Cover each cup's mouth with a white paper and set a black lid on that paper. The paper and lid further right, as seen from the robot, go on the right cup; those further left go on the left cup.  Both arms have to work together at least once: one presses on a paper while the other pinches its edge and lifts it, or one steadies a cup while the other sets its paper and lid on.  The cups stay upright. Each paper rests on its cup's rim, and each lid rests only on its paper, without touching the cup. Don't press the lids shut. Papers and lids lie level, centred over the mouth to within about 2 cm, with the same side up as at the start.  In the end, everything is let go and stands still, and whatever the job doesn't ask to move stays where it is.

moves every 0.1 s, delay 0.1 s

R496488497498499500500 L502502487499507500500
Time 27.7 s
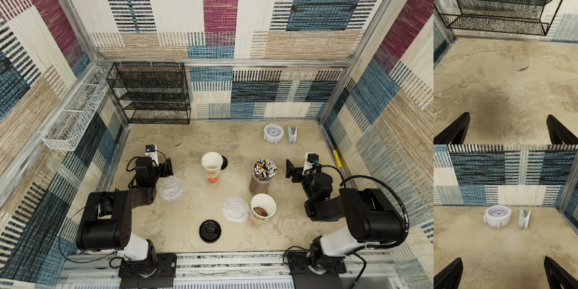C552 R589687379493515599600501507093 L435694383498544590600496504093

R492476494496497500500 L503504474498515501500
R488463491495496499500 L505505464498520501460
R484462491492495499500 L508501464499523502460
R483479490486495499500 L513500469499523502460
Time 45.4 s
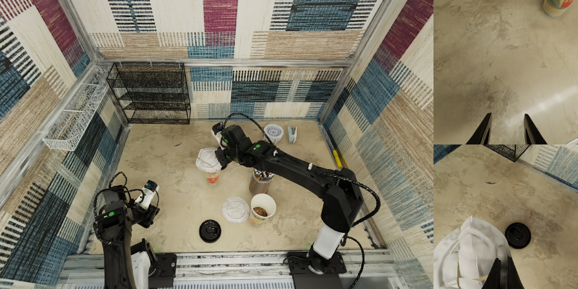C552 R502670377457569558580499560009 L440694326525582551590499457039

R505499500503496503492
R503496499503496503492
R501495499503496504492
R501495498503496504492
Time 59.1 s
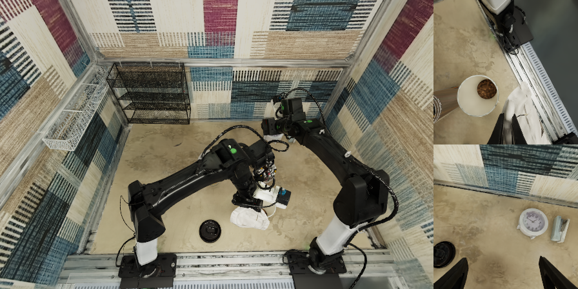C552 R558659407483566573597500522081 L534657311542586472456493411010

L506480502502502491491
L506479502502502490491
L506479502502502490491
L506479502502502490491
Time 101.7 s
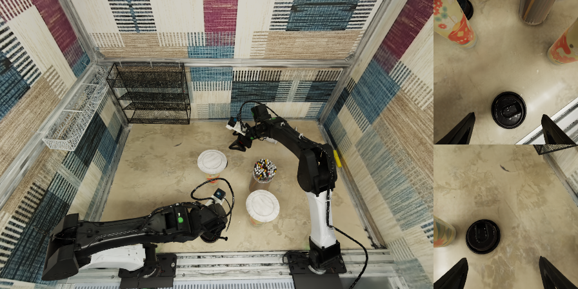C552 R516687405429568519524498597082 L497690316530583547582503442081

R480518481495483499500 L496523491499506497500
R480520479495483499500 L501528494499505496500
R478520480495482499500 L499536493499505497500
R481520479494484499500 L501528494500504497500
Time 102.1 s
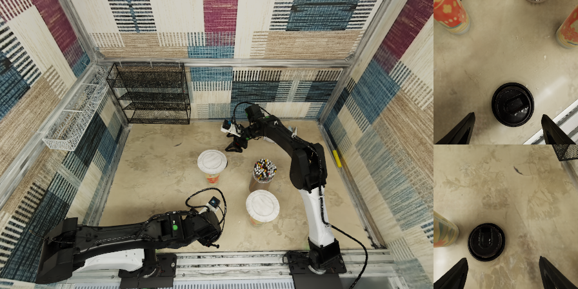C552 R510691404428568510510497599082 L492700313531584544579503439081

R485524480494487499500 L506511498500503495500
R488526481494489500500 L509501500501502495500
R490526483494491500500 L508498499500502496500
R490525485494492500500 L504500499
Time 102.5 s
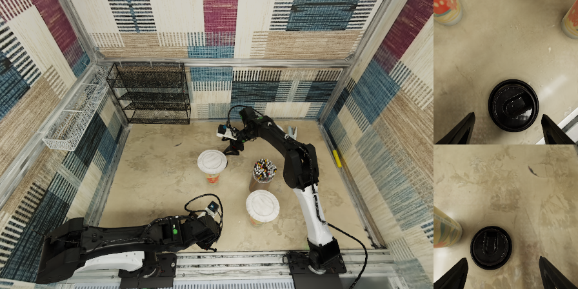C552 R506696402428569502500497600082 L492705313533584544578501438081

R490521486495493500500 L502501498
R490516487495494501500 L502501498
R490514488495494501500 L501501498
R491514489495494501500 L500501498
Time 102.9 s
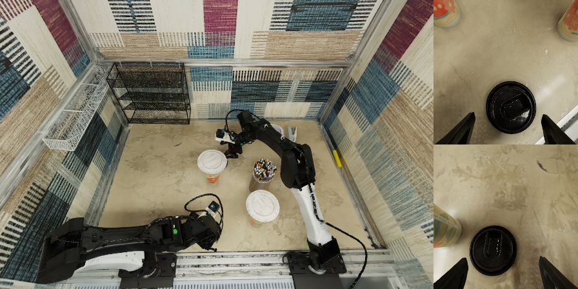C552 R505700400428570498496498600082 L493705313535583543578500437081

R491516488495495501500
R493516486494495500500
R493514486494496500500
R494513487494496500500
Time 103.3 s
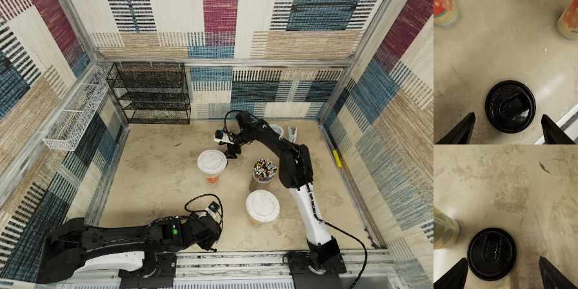C552 R504702401428570497493498600082 L493705312535583543578500437081

R495512488494496501500
R496510489495497501500
R496508489495497501500
R497507490495498500500
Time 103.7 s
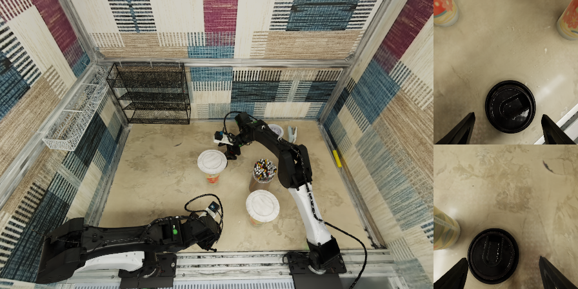C552 R503703400428569495492499600082 L493705312535583543578500437081

R498507492496498500500
R499504495
hold
R500497501
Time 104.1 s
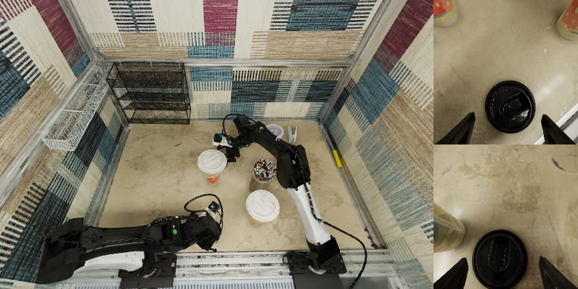C552 R502706397428569491490503599082 L493705312535583543578500437081

R500496502
R500497502
R500497502
R500498501
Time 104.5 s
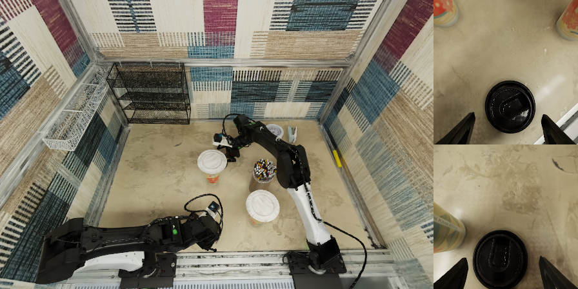C552 R502705397428569491490503599082 L493705312535583543578500437081

R501498501
R501498501
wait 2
R499506497 L501509500
R498514494 L502518500
R498521492 L503524500
R497519494 L505524501
R495511499504500501500 L508518502502500497500
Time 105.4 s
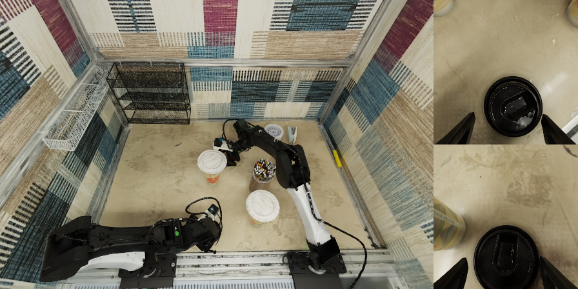C552 R503713395429569488489506599082 L492711312532585542578501437081

R495508502504501501500 L510515503502500496500
R496508502504501501500 L510512503502499496500
R498510500 L509510503502499496500
R500511498 L505511502
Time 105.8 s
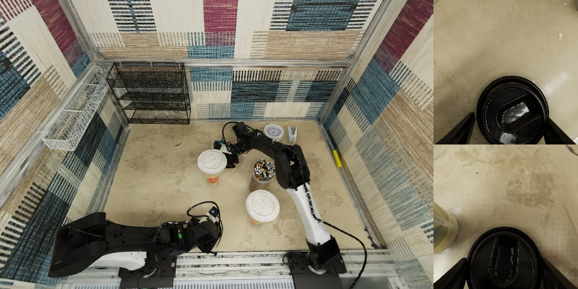C552 R501716395427568491488501599082 L493716312534584542578500437081

R501512498 L500513500
R502513497498502497476 L497513498499500502476
R503513496498502496476 L495513495498501503476
R503513497498502496487 L493513494497501504487
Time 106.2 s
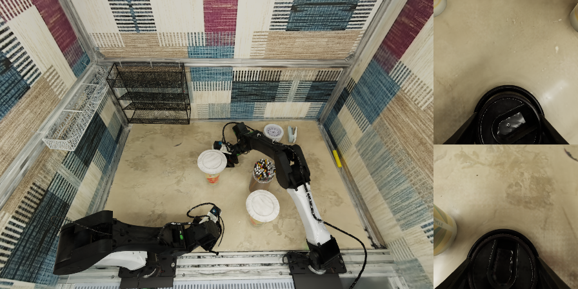C552 R501716395426566491488500599069 L496716314537580547578499438069

R503513497498502496492 L492513493496501504491
R503513497498502496492 L492513493496501504491
R503513497498502496492 L492514493496501504491
R504504497498502496490 L492504493496501504490
R504494497498502496490 L492495493496501504490
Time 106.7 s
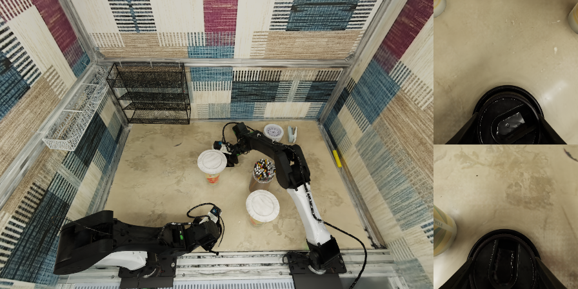C552 R500716395426566491488500599067 L496716314538580547578499438067

R506478497498502496490 L491480495496501505490
R508462498499502497490 L495465499497500503490
R515443500499504497490 L500448508
R519424503501505499490 L497441515498499502490
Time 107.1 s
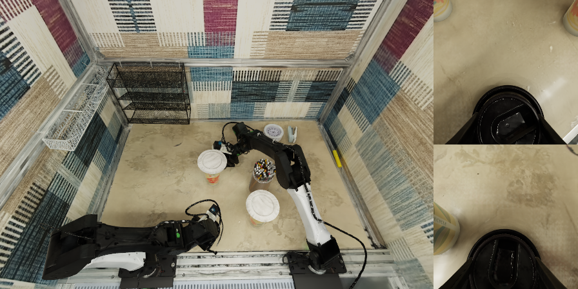C552 R502715394428569490490503599067 L495709313537581545578499437067

R514429507503504502490 L493462511498499504490
R520423509504505503490 L490466518497499506490
R529425509503506503490 L488468525496499507490
R538424502501508502490 L490454538497497504490
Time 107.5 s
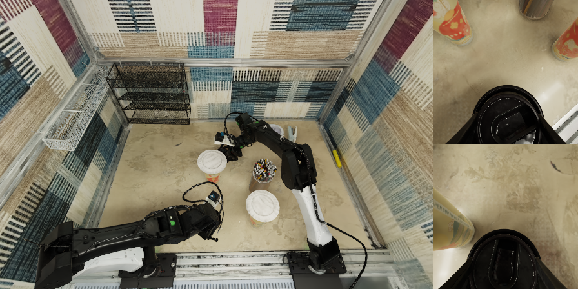C552 R505699395429570493493503600067 L494694320535582546581499441067

R542418498501509502490 L497446541499499502490
R530433496502506502490 L499466524498502502490
R527435486502506502490 L498469523498502503490
R528439477502506502490 L496467526497501503490
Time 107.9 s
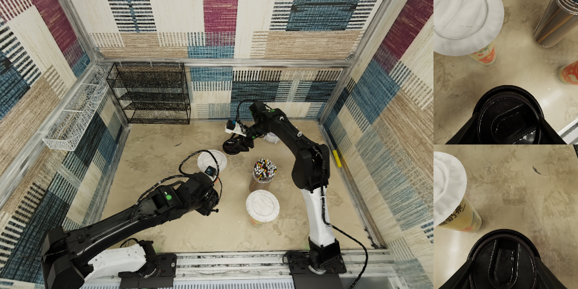C552 R517682396429570499501503600067 L492679333532581548584499446067

R532438464501507502490 L498459543498499502490
R532433457502507502490 L502456552499499500490
R530439460503507503490 L506475549
R524450463503507503490 L508491545498503501490
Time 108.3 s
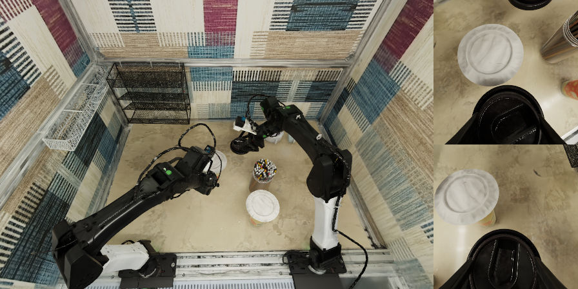C552 R525667385429570503507503600067 L491666347529582549587499450067

R521461464501506502490 L510500541498504501490
R514474476500504502490 L509499528499504500490
R516476477501505502490 L508494517501504499490
R520477472501505502490 L507492507502503498490
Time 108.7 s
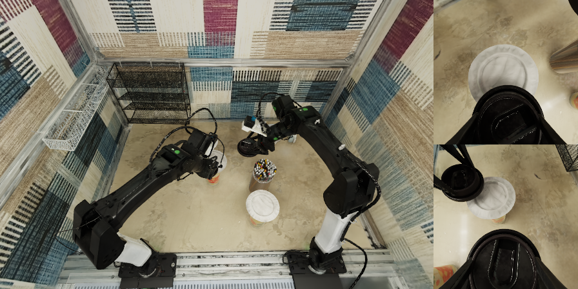C552 R530658375429570507512502599067 L492667358526585547587501450067

R524475465501506502490 L506492506502502497490
R518472475503504502490 L505492506501502497490
R519477474504505502490 L505492506502502497490
R522487472502505502490 L504493506
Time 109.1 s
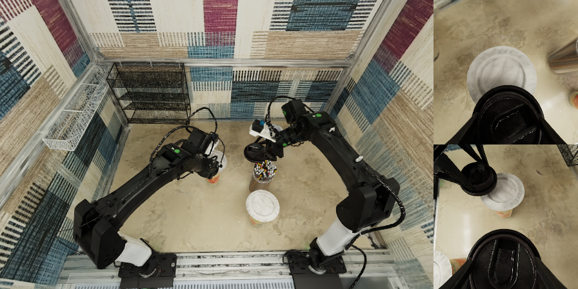C552 R536654366429570509516503599067 L492667359528584546586500448067

R529493466501506502490 L503498504
R521488477503505502490 L502500503
R521492478504504503490 L502500503
R522500477503504502490 L501499502
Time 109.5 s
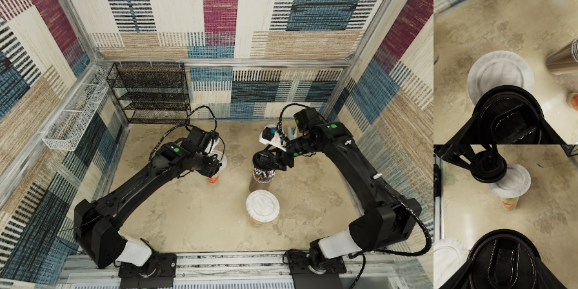C552 R543654357430571513522503598067 L493666359529583547585499447067

R528509472502505502490
R519500481504503503490
R513500479506502503490
R510504475506501503490
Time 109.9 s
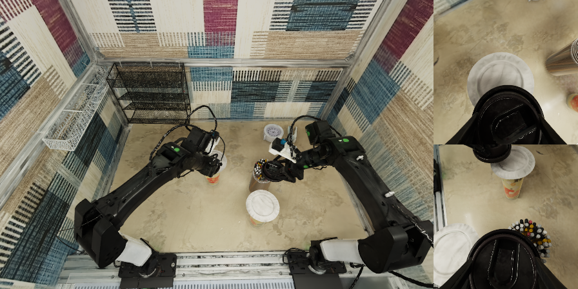C552 R551659349432572516528505596067 L493666360530583547585499447067

R511509470505502503490
R509502478506501503490
R499496484507500504490
R493496487506500503490
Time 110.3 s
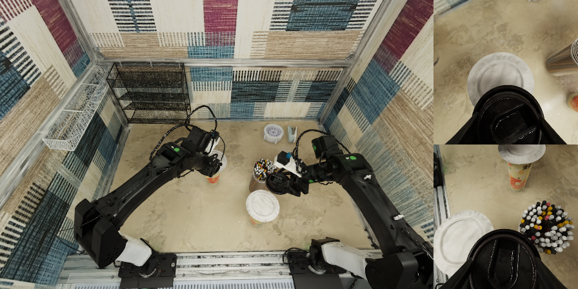C552 R554664340433572518531505595067 L493666360530583547585499447067

R490496487505500503490
R490494488504501503490
R492494493504502503490
R493495495503502502490
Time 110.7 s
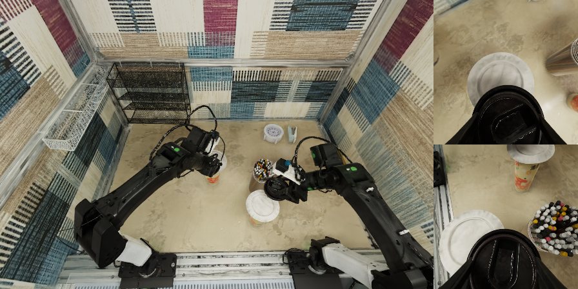C552 R552665335432571519530504595067 L493665360530583547585499447067

R494494496503502502490
R495493496504501502490
R495493496504502502490
R495494496504501502490
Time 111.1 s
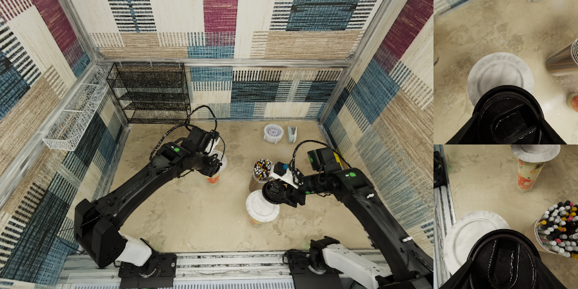C552 R551667332432571519531504595067 L493665360530583547585499447067

R496493498504501503490
R498492501504501503490
R498491503504501503490
R498490503504501502490
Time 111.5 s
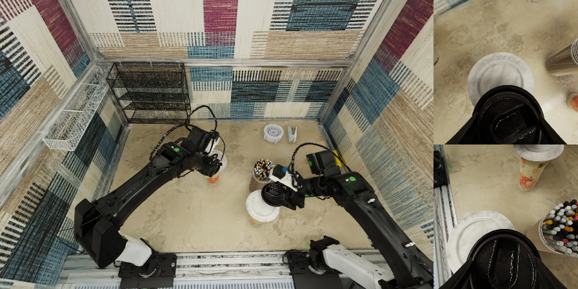C552 R550667331432571520532504595067 L493665360530583547585499447067

R498490503504500502490
R498490502504500502490
R499491502504500502490
R499492502503500502490
